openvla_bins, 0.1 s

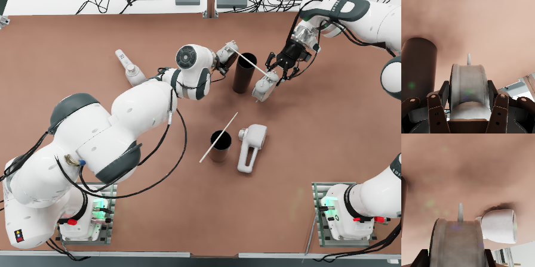R 303 -227 1022, -50 78 37, 72 61 -32, 59. L 82 -308 1050, 36 -21 91, -72 -68 12, 60. Camera 1041, -2 -32 -95

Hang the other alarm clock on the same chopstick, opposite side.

127 127 129 128 128 128 55 129 129 128 128 128 128 56
